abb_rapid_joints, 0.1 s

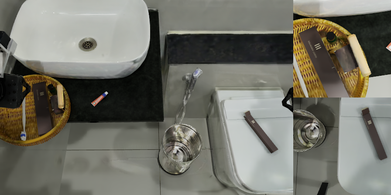R joints -24 81 65 -55 -10 -27, 298 -409 144, 37 4 -93, 9 -100 -1, 42. L joints -3 65 69 -60 2 4, 284 291 233, 55 -6 -83, -13 -99 -2, 35. Camera 0 -2 701, 49 -1 -87, 0 -100 1
T_ROB_R: MoveAbsJ [-24.2,81.5,65.2,-54.6,-10.5,-27.4], vmax, fine, tool0;
T_ROB_R: g_MoveTo 41.9;
T_ROB_L: MoveAbsJ [-2.9,65.4,68.9,-60.2,1.8,4.0], vmax, fine, tool0;
T_ROB_L: g_MoveTo 35.0;

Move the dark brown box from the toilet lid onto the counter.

T_ROB_R: MoveAbsJ [-25.7,85.2,62.3,-47.1,-12.9,-31.8], vmax, fine, tool0;
T_ROB_R: g_MoveTo 40.9;
T_ROB_L: MoveAbsJ [-5.7,64.0,64.9,-53.9,0.1,2.1], vmax, fine, tool0;
T_ROB_L: g_MoveTo 34.9;
